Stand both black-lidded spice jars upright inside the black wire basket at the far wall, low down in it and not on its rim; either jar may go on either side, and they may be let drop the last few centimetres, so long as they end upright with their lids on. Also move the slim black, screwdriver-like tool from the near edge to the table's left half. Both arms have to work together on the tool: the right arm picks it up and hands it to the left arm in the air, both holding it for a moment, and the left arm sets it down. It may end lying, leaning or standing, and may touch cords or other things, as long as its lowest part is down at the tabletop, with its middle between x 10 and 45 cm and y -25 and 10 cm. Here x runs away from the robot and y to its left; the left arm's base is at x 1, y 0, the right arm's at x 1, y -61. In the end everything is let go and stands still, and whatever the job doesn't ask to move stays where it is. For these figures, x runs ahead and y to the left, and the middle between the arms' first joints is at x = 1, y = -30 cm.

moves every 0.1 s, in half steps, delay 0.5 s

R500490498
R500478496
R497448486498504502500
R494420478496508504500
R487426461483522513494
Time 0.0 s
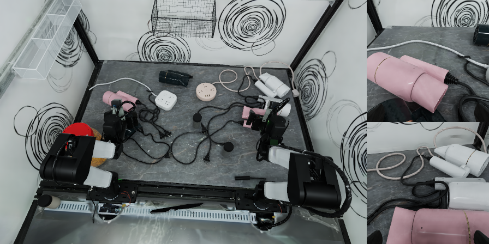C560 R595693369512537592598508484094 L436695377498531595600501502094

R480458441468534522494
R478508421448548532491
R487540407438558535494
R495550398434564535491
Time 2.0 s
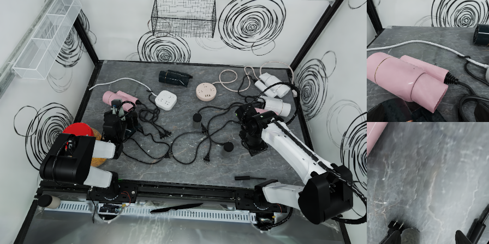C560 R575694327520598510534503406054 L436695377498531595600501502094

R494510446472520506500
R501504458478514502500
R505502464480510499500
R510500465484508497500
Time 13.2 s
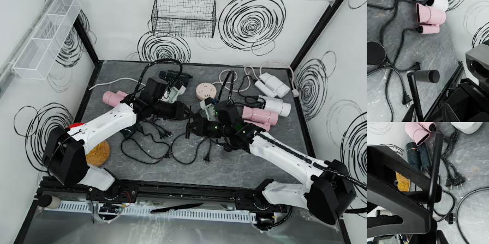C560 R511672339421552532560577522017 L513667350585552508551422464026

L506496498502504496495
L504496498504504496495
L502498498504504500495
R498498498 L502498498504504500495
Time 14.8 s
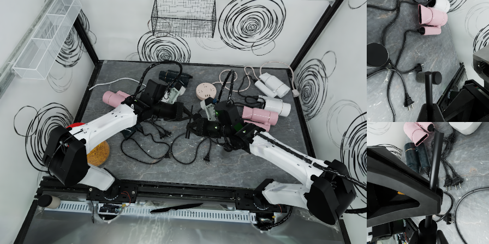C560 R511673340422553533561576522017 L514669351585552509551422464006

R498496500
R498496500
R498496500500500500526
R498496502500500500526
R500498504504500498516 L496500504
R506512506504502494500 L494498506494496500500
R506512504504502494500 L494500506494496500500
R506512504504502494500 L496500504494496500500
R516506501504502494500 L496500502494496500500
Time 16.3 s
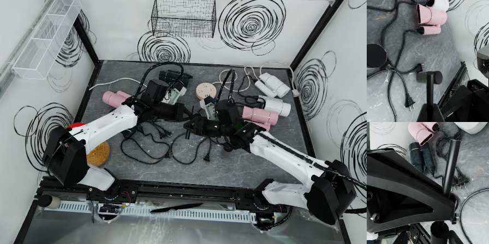C560 R510671339420551531558578523042 L514669350585552509551423461006

R527532508529544454506 L484530533508520529500
R514548527532552450509 L473554546511530545500
R521552543536562447506 L461570549512538557500
R526548552542568449509 L453580549515544567500
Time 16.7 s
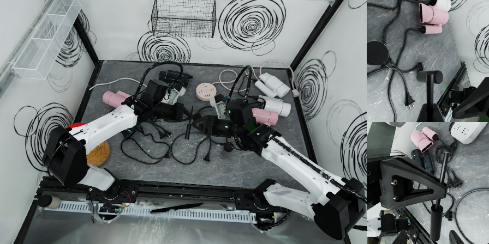C560 R519663337422549539560576525044 L513669350584553509552423463006

R528542554547570451506 L445588546513548573500
R530534554549570452509 L439590540512550577500
R532528552551570454506 L433590541512550579500
R531518546555568456509 L429588541510550582500
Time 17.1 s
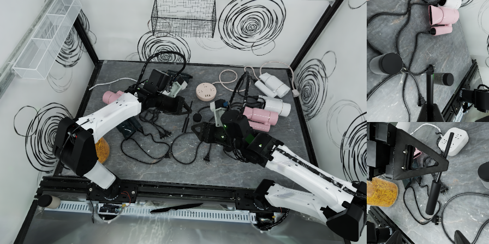C560 R518665335440555558578556528056 L512671360575566506560434455005

R527506542557566458506 L425586543508550582500
R523516540560560464508 L429598539508546578500
R523534540562556465505 L430612533505544574500
R527554534552544474500 L443618512498534560500
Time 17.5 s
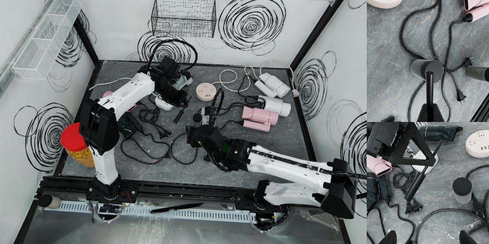C560 R517672339468553578593532517065 L508680371554584501567457439005

R528566524545532481500 L458612505497526542500
R527552516533522490500 L476592496496518526500
R521536515528516498500 L487580491497514516500
R517516511520512503500 L495570490497512510500
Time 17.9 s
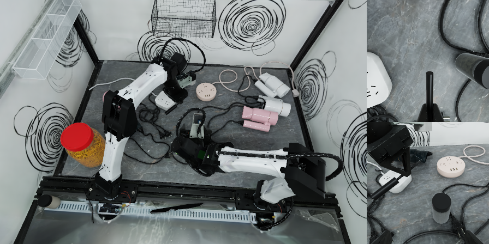C560 R516679346500535594600508497075 L501691383524597503564487424005

R519510509514510501500 L499568488495510508500
R520506503508510499500 L501558488495508508500
R522508500504510496500 L501550486495508508500
R524512498501508492500 L499542482493508509500
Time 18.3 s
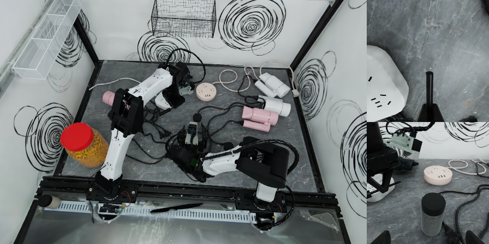C560 R517692349513517598599498487077 L495705385506600502558498419005

R524516498499508490500 L497536480493508509500
R524518498499508488500 L496534478491508509500
R524522498497508488500 L496534476491506509500
R522520498497506488500 L494534476491506509500
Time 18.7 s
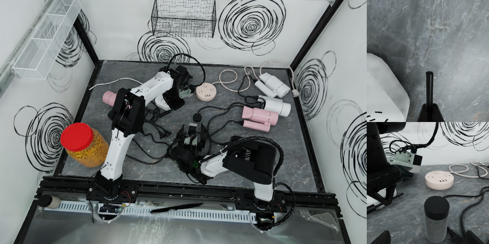C560 R516692351514510598599504485077 L495710387505600503557500418005

R516512499497504492500 L494530478491506509500
R508508497500502494500 L495520486492504505500
R502504498 L495508492
L496498496
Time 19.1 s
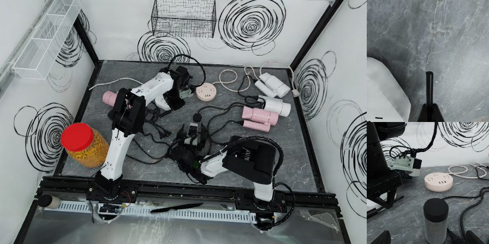C560 R517692351515509598599504484077 L495711387505600504557501418005

L498496496
R498496500 L498494498
R498496500 L498496498
L500496500
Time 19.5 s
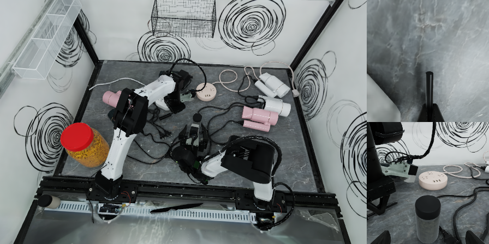C560 R519694351518509598598500482077 L495715385502600501554499416005

L502496500
L502496500
L500496502
L500496502
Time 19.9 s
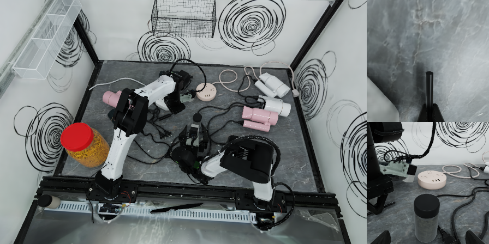C560 R519694351518509598598499482077 L494716384501600500554499416005

L500496502
R501504510 L502496502502500500523
R501508518 L502496502502500500523
R507518544 L502496502502500500515
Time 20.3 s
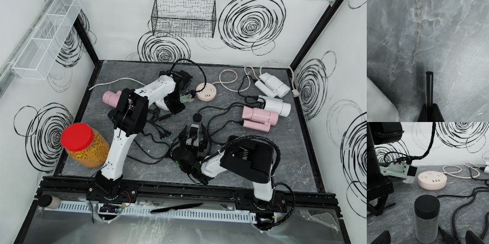C560 R519694351518509598598500482077 L494716384501600499554499416005

R509528564 L500496502
R505524572498496500496 L500496502
R497514572500494504500 L500496502
R486498561503490508494 L500482500
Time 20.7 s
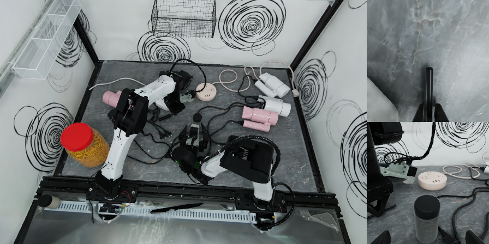C560 R519694351519508598598500481077 L494716384501600499554499416019

R484496553503490508500 L500470500
R485496537502490506500 L500440500502500500511
R484498527502492504500 L502412502504500498511
R483498517502494504500 L502410504504500496506
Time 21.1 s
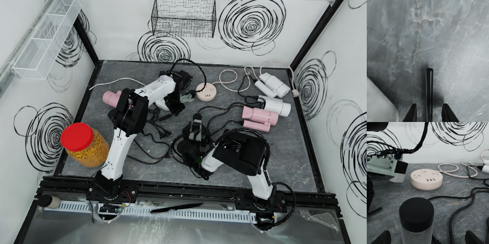C560 R524699360522510597597496478075 L494716384501600499554499416027

R485498513502494504500 L493406488505500492509
R487496511502496504500 L484406473505502490509
R489496509 L484414469505502488505
R491496509500496502494 L479424457509504479506
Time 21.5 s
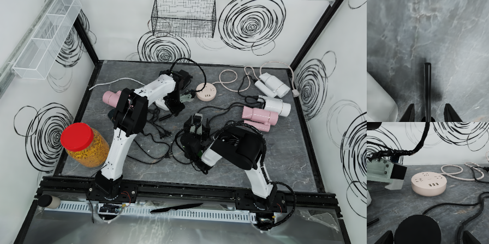C560 R524699367521509597598499479071 L494713383501600498554498416034

R491498509500496502494 L474438448510506471506
R491498509500496502488 L477460458508506473500
R494500504500498502488 L488460473516506467505
R496502502500498500488 L497468482520506465505
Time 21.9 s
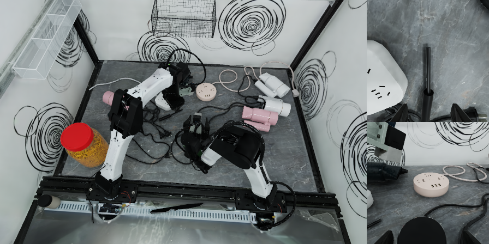C560 R524699367520509598598499480071 L494700382503600502554500416045

R500502500500500500488 L494476476516508467500
R500500500500500500488 L504476494514506473500
R500498500500500500488 L510474501514506475500
R500498500500500500488 L510482499512506477500
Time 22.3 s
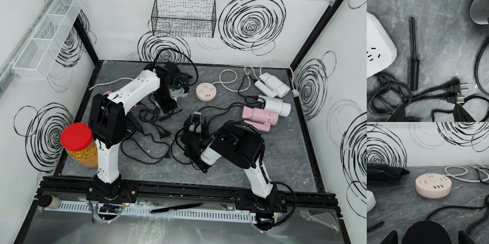C560 R523699368518509598598500482059 L487691372512599504553497415052

R500498500500500500488 L503486490511506479500
R500498500500500500494 L502482494511504479500
R500498500500500500494 L504480498513504479500
R500498500500500500494 L506482502511504483500
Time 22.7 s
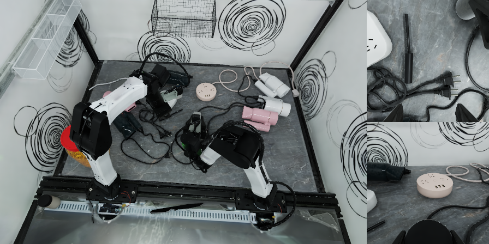C560 R522699369518509598598500482043 L484688367523597509551496414055

R500498500500500500504 L506484500509504483505
L506484500509504483505
L504486500507504485500
L506486504507504487500
